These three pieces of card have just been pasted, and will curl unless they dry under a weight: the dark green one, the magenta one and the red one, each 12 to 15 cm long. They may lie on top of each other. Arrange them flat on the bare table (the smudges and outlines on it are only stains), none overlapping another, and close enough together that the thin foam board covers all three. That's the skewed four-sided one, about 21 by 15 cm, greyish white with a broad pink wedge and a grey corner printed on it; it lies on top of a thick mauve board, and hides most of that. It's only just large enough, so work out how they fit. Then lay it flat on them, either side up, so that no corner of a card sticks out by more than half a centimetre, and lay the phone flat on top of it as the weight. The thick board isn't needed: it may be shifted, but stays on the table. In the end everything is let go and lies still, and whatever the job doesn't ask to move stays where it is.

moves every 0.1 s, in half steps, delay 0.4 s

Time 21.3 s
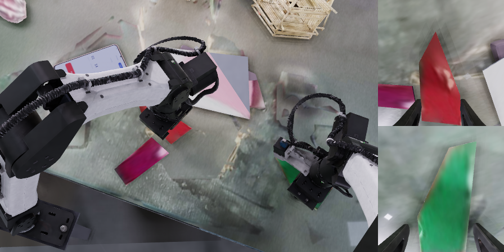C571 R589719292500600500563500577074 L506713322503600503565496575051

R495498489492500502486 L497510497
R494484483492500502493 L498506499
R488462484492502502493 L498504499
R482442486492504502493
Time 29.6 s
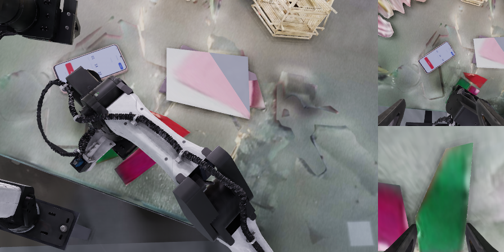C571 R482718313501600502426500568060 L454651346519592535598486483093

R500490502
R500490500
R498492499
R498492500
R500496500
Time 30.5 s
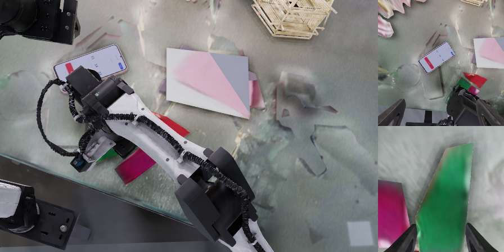C571 R482717314501600503426499568060 L454651346519592535598486483093

R500498498498500500512
hold
R500478500502502501500
R500458502506504501500
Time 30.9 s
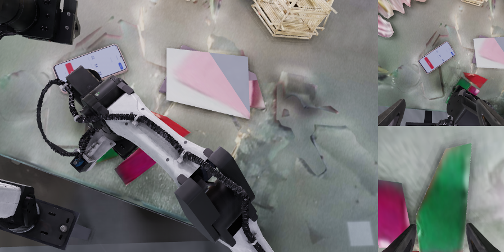C571 R482717313501600503426499568068 L454651346519592535598486483093

R489432533539516520500
R476410565571528539500
R494412573587536546500
R496422581592538551500
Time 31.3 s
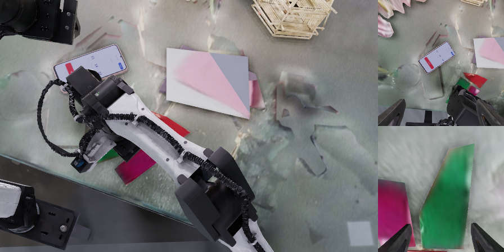C571 R482716313502600502426500568074 L454651346519592535598486483093

R515446581590540551495
R533458581585542550495
R552454584584542550495
R564434590586544554500
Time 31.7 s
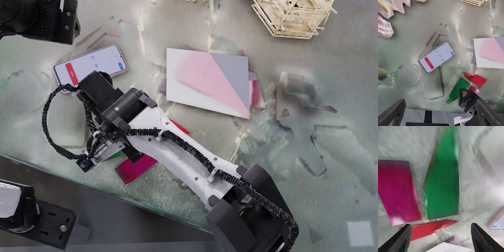C571 R488703316491595531436471571074 L454651346519592535598486483093

R577420595588548560500
R580412590588548562500
R569412578589550566500
R561412568590550568500
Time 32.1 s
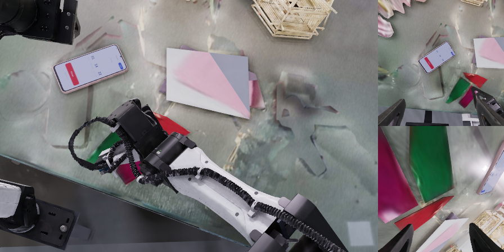C571 R497703318486581557450445567069 L454651346519592535598486483093

R546432555578544560500
R538454549566536553500
R526508541541524534500
R518548533519512518500
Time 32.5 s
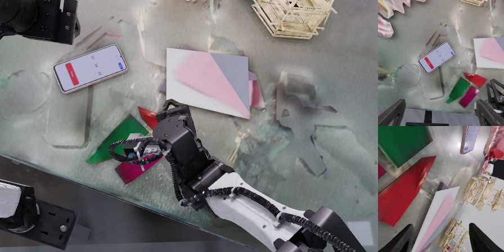C571 R513700327488553584479416550069 L454651346519592535598486483093

R514546525511508512500
R511536522509506510500
R505522521511504512500
R503520520511504512500
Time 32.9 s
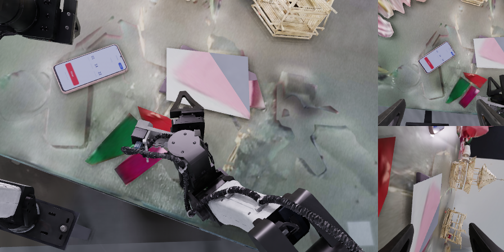C571 R516700332492536593494407536069 L454651346519592535598486483093

R500508518511502512500
R496496519513502513500
R496492517513502513500
R495492515513502513500
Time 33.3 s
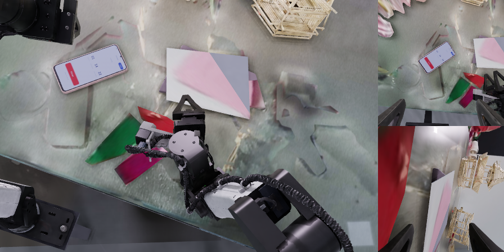C571 R519708333495539592493408538069 L454651346519592535598486483093

R495492515511502512500
R495492515511502512500
R497492513511502512500
R498492509509500510500
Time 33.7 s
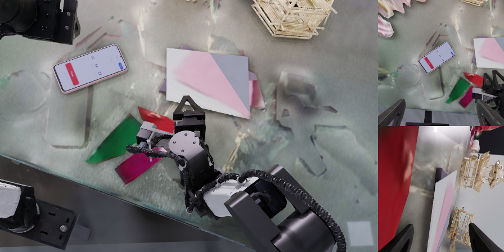C571 R519710333495538592493408538069 L454651346519592535598486483093

R497492505506500507500
R497492503503500505500
R498492500
R498494500
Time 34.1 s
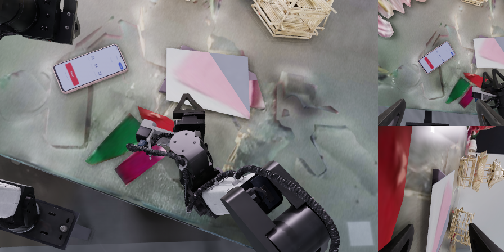C571 R519709335495536593496407535069 L454651346519592535598486483093

R498494500
R498496500
hold
hold
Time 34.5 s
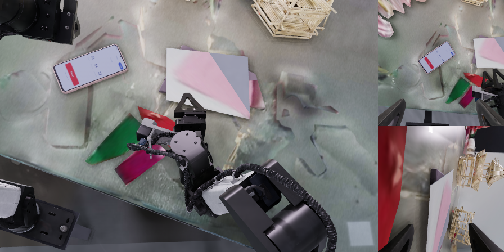C571 R519709335495534594498406534069 L454651346519592535598486483093

hold
R504500501 L500504500501510504500
R511500504500502500500 L500508502501518506500
R520500508500504500500 L505528513501536514500
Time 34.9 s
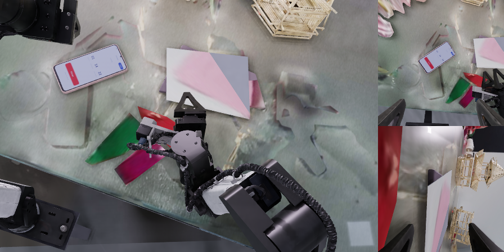C571 R519709335495534594499406534069 L454651346519592535598486483093

R527500510500508500500 L510546524503550520500
R531500511500508498500 L518582549508562525500
R531502511500508498500 L523604571512568526500
R531502511500508498500 L524624579514570525500
R531500509500508498500 L530630583514570525500
R531502509500508498500 L531634581514570525500
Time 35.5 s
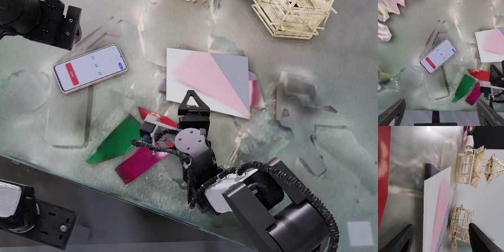C571 R521708337497533594500406533069 L454656347518593531595492470093

R531500509500508498500 L531634579515570527500
R531502509500508498500 L524620566510570526500
R531502509500508498500 L518606551504570528500
R527502508500506498500 L511570530501556522500
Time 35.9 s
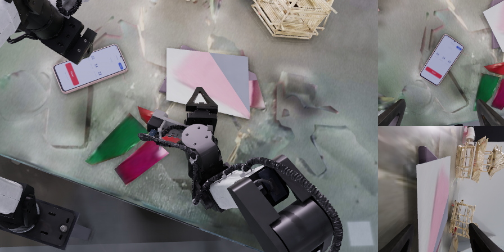C571 R527708339502533594502406533069 L458681357515596522580501440093

R524502505500506498500 L507544513498544519500
R515502503 L506518507501532512500
R508502500 L506508507500524510500
R504502499500500498460 L506504507502520508500
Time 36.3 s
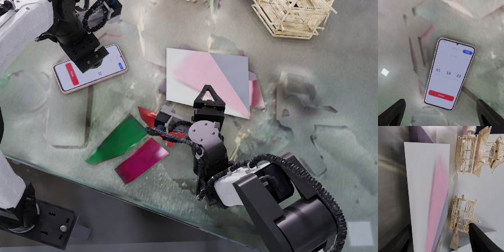C571 R531708341505533594503406533069 L461699363510598516561507421093

R504502499500500498460 L508504508501518506500
R504502499500500498460 L508500508501514504500
R502502500500500498471 L509498510503512503500
R501502498500500498480 L507496511503510503500
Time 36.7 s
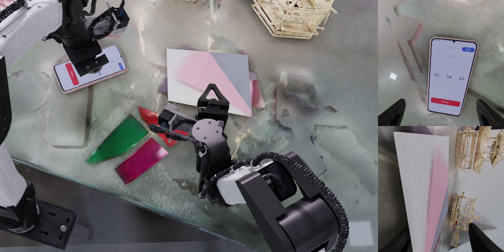C571 R533708341507533594503406533050 L461704363506599513548508413093

R501504498 L507494511503508503500
R503514493493500496500 L507494511502508501500
R503516493493500496500 L509494510502508501500
R504502493492500494500 L506494507502506501500
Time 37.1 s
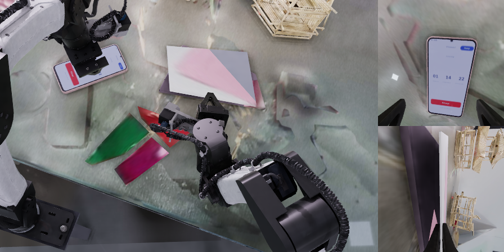C571 R533707342507532595504405531003 L461704363506599512546508412093

R504486493490500492499 L505496503
R504466493490500490499
R505446495491500490499
R503430497496500493499
